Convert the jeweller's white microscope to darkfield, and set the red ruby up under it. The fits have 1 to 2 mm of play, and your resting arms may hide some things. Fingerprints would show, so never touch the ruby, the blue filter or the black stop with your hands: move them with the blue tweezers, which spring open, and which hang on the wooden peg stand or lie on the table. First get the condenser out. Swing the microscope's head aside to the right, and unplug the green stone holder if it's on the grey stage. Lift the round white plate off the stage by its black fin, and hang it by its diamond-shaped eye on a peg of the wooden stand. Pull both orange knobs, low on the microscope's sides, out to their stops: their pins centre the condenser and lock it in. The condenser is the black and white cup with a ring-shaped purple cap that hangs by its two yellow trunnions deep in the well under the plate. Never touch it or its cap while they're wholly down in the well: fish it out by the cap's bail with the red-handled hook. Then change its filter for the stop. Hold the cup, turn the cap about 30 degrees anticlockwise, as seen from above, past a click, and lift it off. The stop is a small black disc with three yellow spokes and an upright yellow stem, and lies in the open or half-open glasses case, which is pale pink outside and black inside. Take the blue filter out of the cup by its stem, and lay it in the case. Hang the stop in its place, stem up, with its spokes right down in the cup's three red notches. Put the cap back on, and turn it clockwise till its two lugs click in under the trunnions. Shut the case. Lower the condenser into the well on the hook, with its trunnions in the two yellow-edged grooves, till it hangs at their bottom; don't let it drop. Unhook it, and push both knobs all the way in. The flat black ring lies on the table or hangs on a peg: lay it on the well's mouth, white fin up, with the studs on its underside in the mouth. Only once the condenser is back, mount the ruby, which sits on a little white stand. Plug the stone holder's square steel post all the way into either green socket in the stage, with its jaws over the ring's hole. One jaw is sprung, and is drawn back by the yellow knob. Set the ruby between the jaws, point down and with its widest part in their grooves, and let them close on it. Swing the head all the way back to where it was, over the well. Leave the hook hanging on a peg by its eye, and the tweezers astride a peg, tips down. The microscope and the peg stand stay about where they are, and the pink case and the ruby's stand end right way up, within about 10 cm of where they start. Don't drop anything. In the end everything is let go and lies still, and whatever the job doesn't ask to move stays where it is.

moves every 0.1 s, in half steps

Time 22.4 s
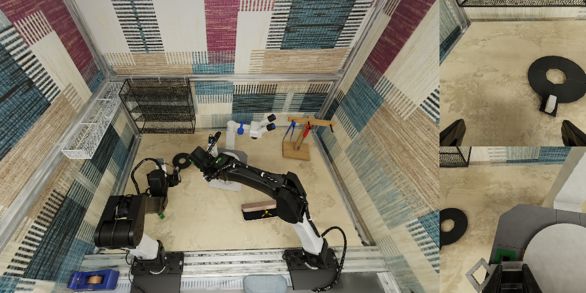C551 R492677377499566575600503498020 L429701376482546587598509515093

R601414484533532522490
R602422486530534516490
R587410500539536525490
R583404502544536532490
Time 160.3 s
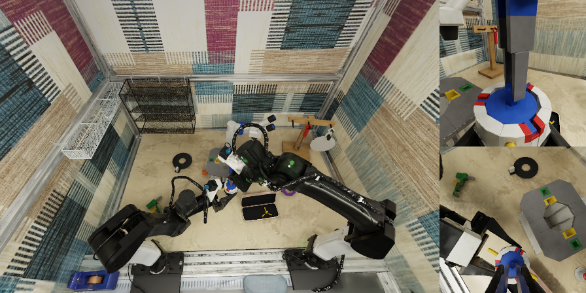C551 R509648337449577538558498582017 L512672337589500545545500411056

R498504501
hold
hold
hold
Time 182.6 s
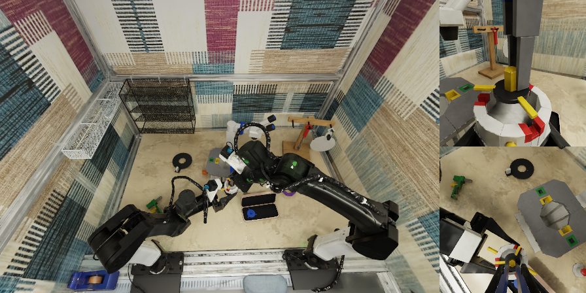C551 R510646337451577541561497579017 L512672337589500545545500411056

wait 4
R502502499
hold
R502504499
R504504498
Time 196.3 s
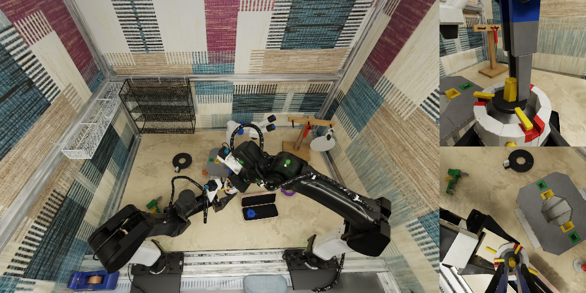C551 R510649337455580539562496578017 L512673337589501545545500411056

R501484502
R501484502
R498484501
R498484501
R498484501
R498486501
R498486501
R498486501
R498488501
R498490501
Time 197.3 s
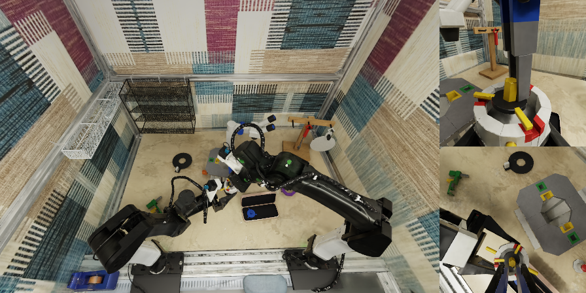C551 R510648337454580540562497578017 L512672337589500545545500411056

R498492501
R498492501 L502504499
R498494501 L500504500
R498494501 L500504500
R498494501 L500504500
R498494501 L502504499
R498494501 L500504500
R498494501 L500504500
R498494501 L500504500
R499494503 L500504500
R499494503 L500504500
R499494503 L500504500
R499494503 L502504499
R499494503 L500504500
R498498501499498498500 L500504500
R497500499498494492500 L500504500
R497502499496494493500 L500504500
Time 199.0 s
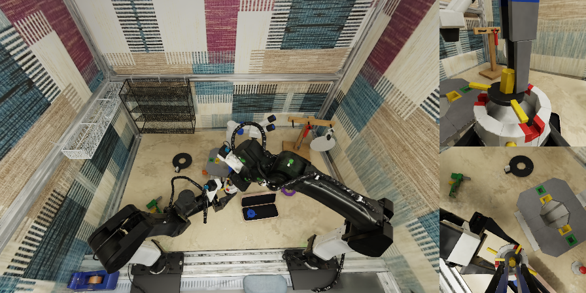C551 R509645337453578541561496579017 L512672337589499545545500411056

R499514498496496491500 L500504500
R501530497493498490500 L500504500
R502532499492498488500 L502504499
R499532498493498490500 L500504500
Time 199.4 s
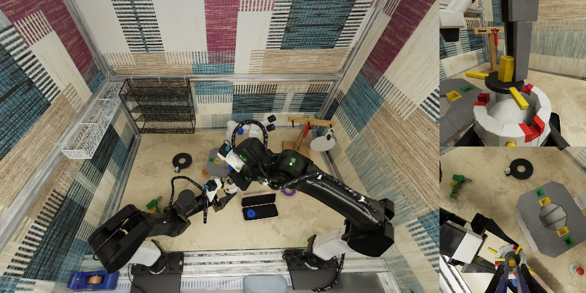C551 R509644337453578541560495580017 L512672337589499545545500411056

R499532498493498490500
R500526500494500492500
R502518499496500495500
R502510499
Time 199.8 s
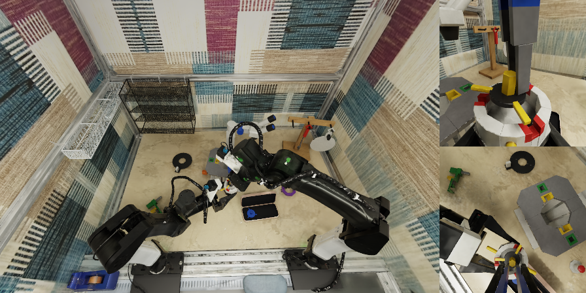C551 R509647337455581539560495580017 L512672337589500545545500411056

R502506499
R502506499
R502506499
hold
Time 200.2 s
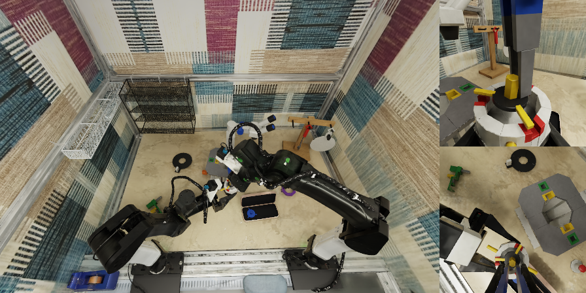C551 R509648337456581538559495580017 L512673337589500545545500411056

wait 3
R500498500499500498500
R498500501498500496500
hold
hold
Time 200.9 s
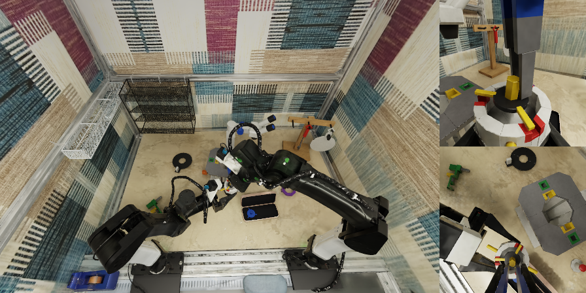C551 R509649337456582538559495580017 L512673337589501545545500411056

hold
L500496500
L500496500
L500496500
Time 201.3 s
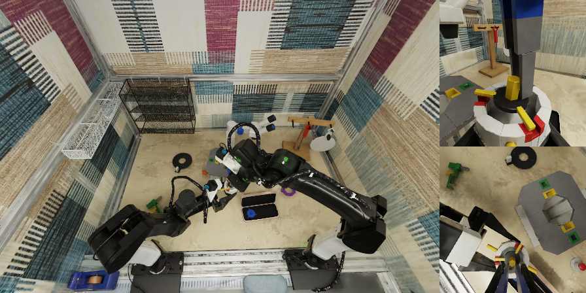C551 R509649337457582537559495580017 L512673337589501545545500411056

L500496500
L500496500
L502496499
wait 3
R500502500
R500504500499500498500
R500506500
R500508500499498498500
R498510501
R498510501496498497500
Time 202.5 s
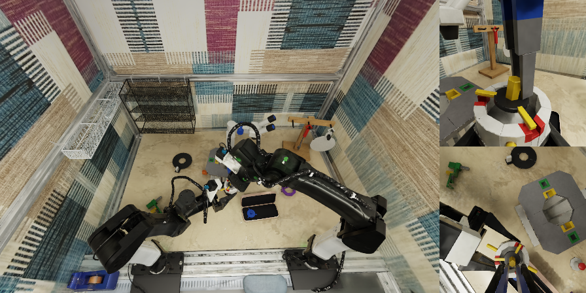C551 R509649337457583537559495580017 L512673337589500545545500411056

R498510501
R499510498
R499508498
R499508498
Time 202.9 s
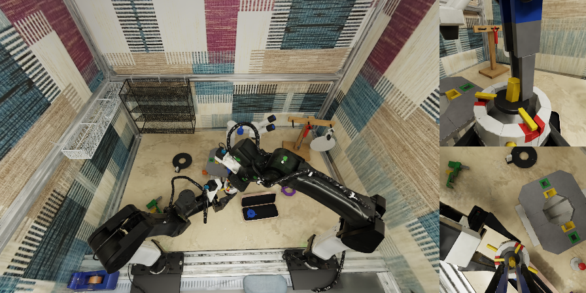C551 R509649337458583536559495581017 L512673337589500545545500411056

R499508498
R500508500
R500506500
R500506500
R502506499
R502504499
R500506500
R502504499
R502504499
R502504499
R502504499
R502504499
R502504499
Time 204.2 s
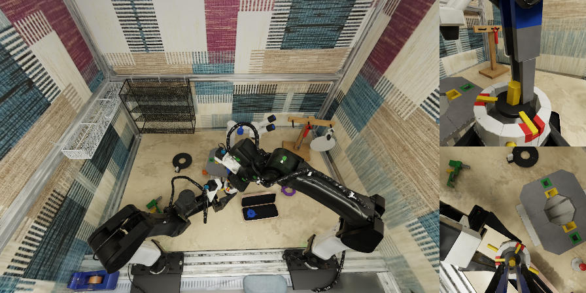C551 R509649337458583536558495581017 L512673337589500545545500411056

R502504499
hold
hold
hold
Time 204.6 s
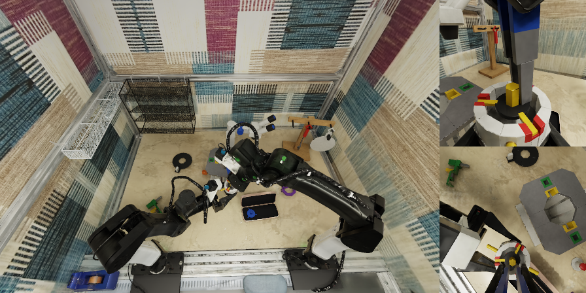C551 R509650337458583536558495581017 L512673337589501545545500411056

hold
hold
R500498500500500500506
R500498500500500500506
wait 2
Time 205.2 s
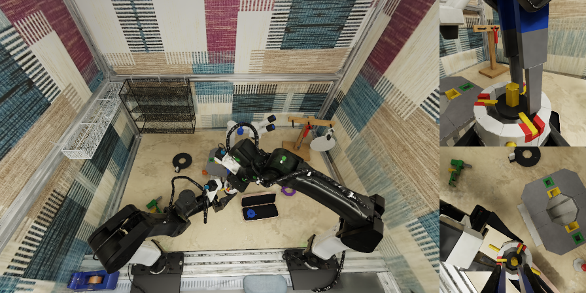C551 R509650337457584534558496581022 L512673337589501545545500411056

hold
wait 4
R500488500
R500478500
R500466500
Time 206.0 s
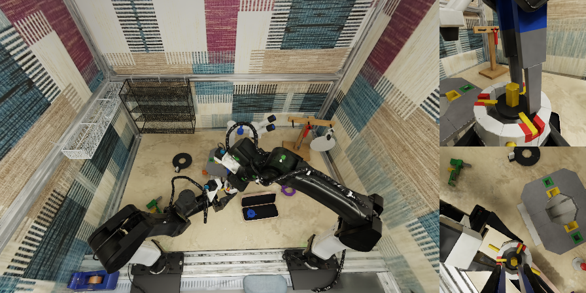C551 R509649337458584534558496581022 L512672337589499545545500411056

R503458501
R503466501 L497508499
R503474501 L497516499495500503500
R500482500 L499518498495500504500
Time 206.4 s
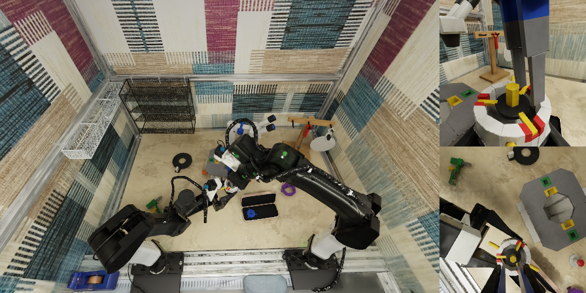C551 R509647336460585533558496581022 L512670338589497545545501411056

R498482501503500505500 L498518496495500504500
R495480504504500507500 L498516496495500504500
R494478505504500509500 L497516499495500504500
R493480504504500507500 L499516498495500504500
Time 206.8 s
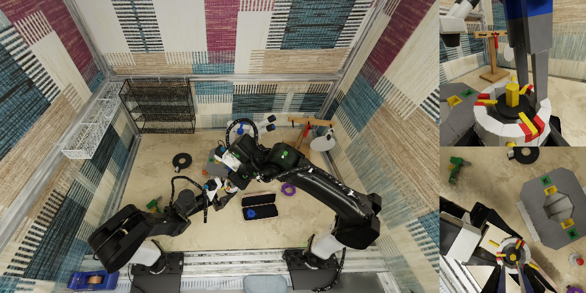C551 R510646336460585533558495581022 L512670338589497545545501411056

R492484502504500507500 L498516496495500503500
R495488503503500505500 L498514496
R496494502 L497514499
R496494502 L497510499
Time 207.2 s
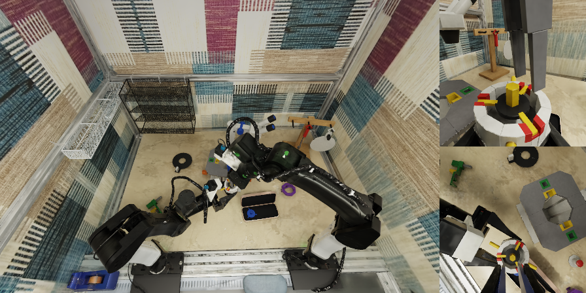C551 R509645337459584534558496581022 L512672337589499545545500411056

R498494501 L499506498
R498496501
hold
hold
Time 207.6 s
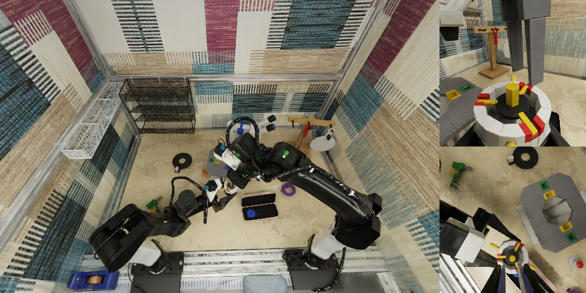C551 R509645337458584535558496581022 L512672337589500545545500411056

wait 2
R529492508501512502500
R556484519501522502500
R576480528503530501500
R592480529503536501500
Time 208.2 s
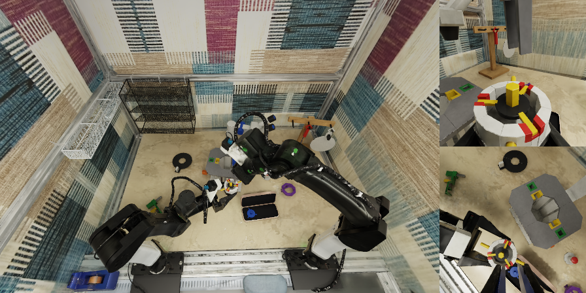C551 R514640341458581540566497575022 L512673337589500545545500411056

R597488526501538497500
R594498523497536495500
R595502525496536493500
R595504527496536493500
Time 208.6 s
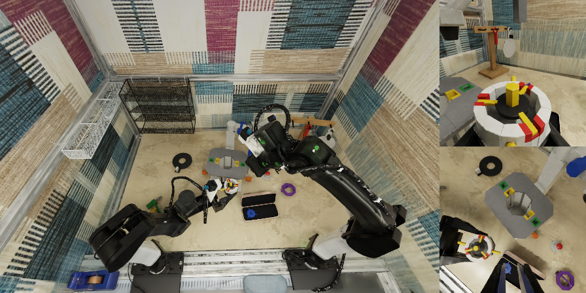C551 R527636346464579549578497562022 L512673337589500545545500411056

R581508520496530493500
R578516527496530493500
R576524537496530493500
R567530536496526493500
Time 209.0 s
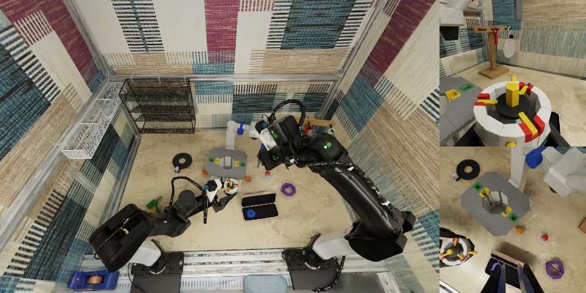C551 R539636352472580554587497549022 L512673337589500545545500411056

R563532543497526495500
R558532550501524497500
R560532560502526499500
R560532564503524501500
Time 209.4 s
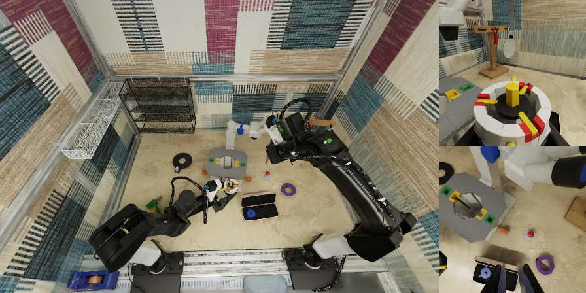C551 R549640360481580557593497536022 L512673337589500545545500411056

R557532566503524501500
R553534568503522501500
R533532549500512500500
R530538552497512499500
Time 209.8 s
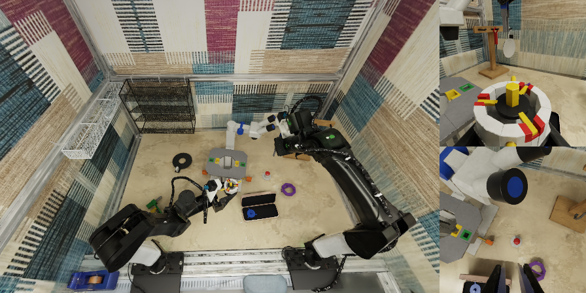C551 R558641369488578562597497523022 L512673337589500545545500411056

R534544557497514499500
R547550568497520499500
R535544550497514499500
R534542552497514499500
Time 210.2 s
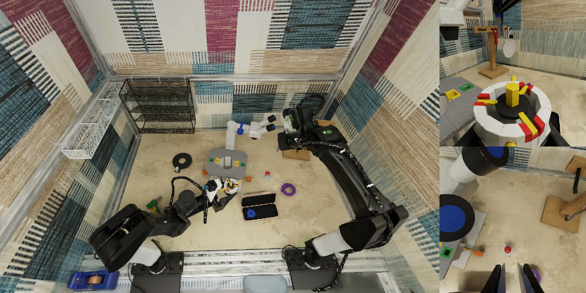C551 R565645378493578563599497514022 L512673337589500545545500411056

R538540555498516501500
R550546567498522501500
R539540552498516501500
R537536553498516501500
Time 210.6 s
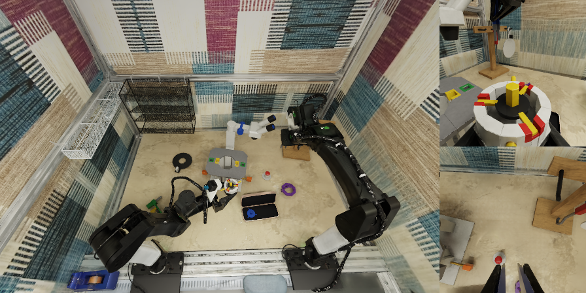C551 R572650386499578563600498505022 L512673337589500545545500411056

R541532558501518502500
R549536565501522502500
R542528555501520502500
R534520548503518501500
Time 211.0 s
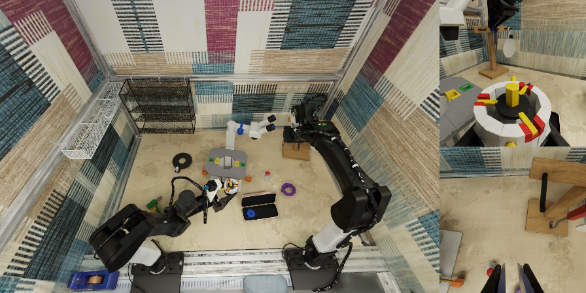C551 R578655393504578562600499496022 L512673337589500545545500411056

R530510543505516502500
R531510541504516500500
R531514536502516499500
R528516531500514500500
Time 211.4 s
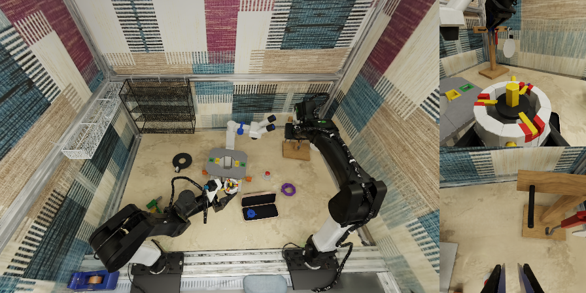C551 R582656398507577563599500490022 L512672337589500545545500411056

R524514526500512500500
R522512523502510499500
R522510523501510497500
R520512523501510497500
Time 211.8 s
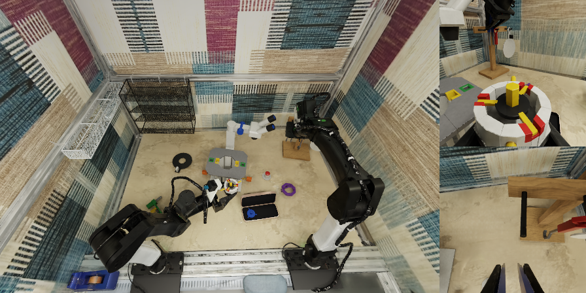C551 R584656401508577563599501487022 L512672337589500545545500411056

R522514523499510498500
R520514517499508498500
R514512511499506498500
R511508508
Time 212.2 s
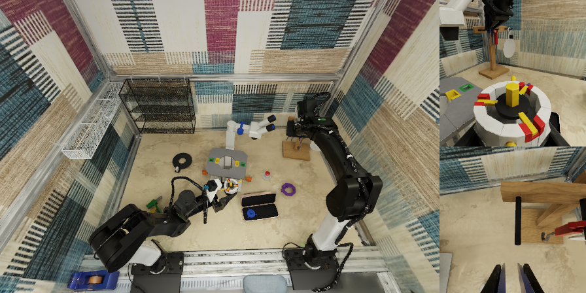C551 R585657403509577563599501485022 L512672337589500545545500411056

R508508507
R508508507
R508508507
R508508507
R507506505
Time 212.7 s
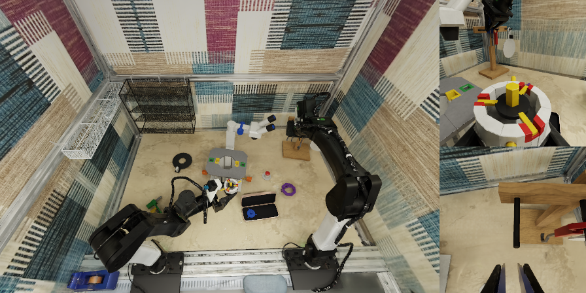C551 R586658403510577563599500484022 L512672337589500545545500411056

R505504502
hold
hold
hold
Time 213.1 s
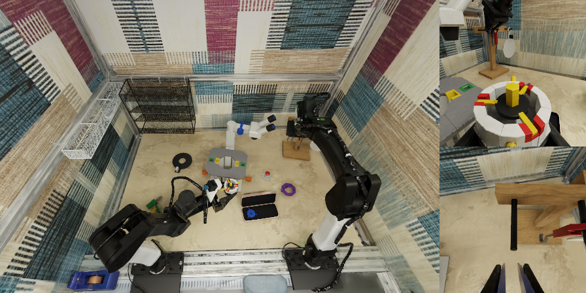C551 R586658404511577563599500483022 L512672337589500545545500411056

hold
R503502516
R508504534
R511506550
R509512551
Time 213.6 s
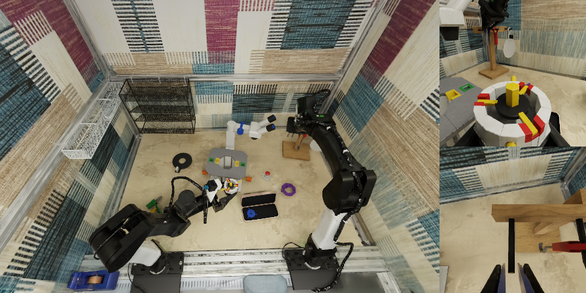C551 R588658410512575565598500481022 L512672337589500545545500411056

R506520539
R502526528496498500500
R497536512493496499500
R495540507496496500500
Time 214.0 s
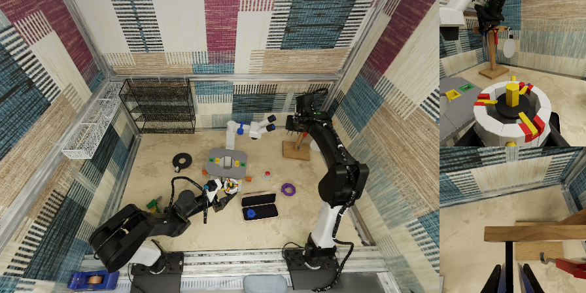C551 R589661415513576564598500480022 L512672337589500545545500411056

R495542504
R496548500
R496542497496496500500
R496530497
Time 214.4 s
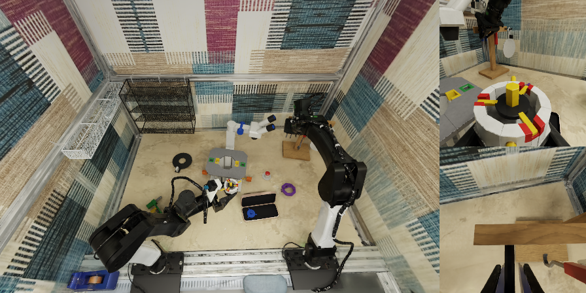C551 R589666416513577563598500480022 L512672337589500545545500411056

R495524498
R496530495
R496526493
R496522493
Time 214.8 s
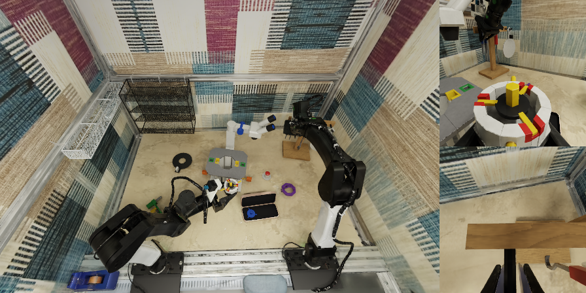C551 R589669416513576563598500480022 L512672337589500545545500411056

R496522493
R496522493
R496516491498496501528
R496508493500496500528
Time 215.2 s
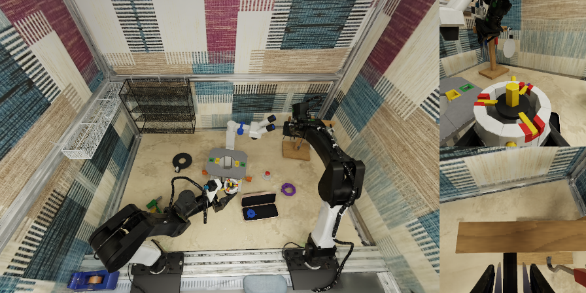C551 R589671417513576563598500480042 L512672337589500545545500411056

R496508491498496501515
R495506489
R497504488
R497504488
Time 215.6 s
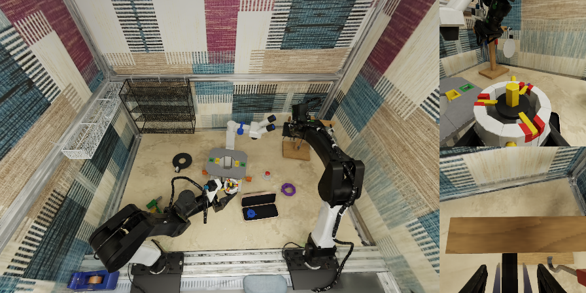C551 R589673416513577563598500480050 L512672337589500545545500411056

R496498493
R496490495
R496488497
R498488496
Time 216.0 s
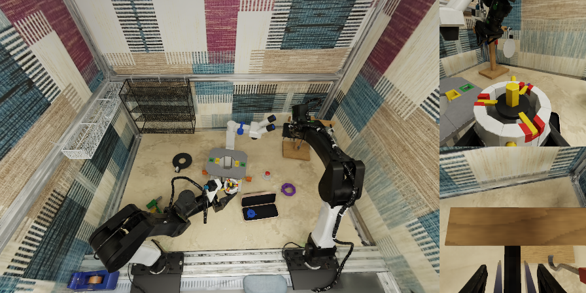C551 R589673416512577563598500481050 L512672337589500545545500411056

R499492498
hold
hold
R500504500
R500504500
R500504500
R500504500
R500504500
R500504500
R500504500
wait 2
R496492478
R493482454
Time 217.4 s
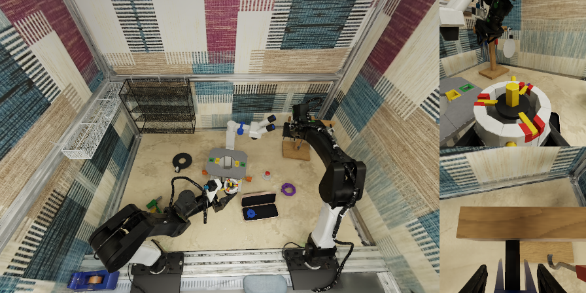C551 R589672414512577562598500482050 L512672337589500545545500411056

R491486431502496499500
R493484421507492501500
R494498423512482501507
R494512434515474504507
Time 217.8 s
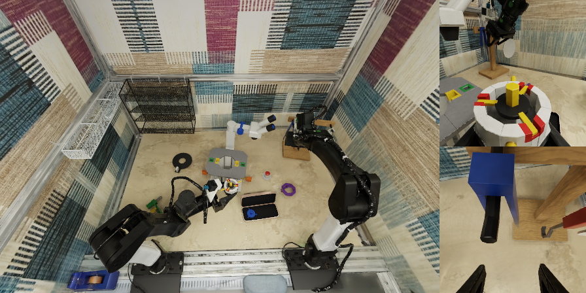C551 R589673399509578562599500486054 L512672337589500545545500411056

R494522447517472503500
R500526453519470502507
R496524455521468503507
R494524452523464502500
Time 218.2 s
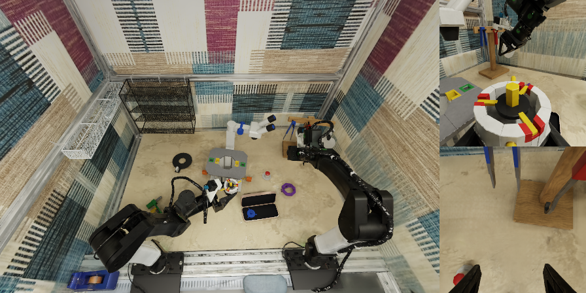C551 R590682387500577564600502498062 L512672337589500545545500411056

R493508472521472503500
R490508471521470503507
R490514467521468503507
R493532445519464502500
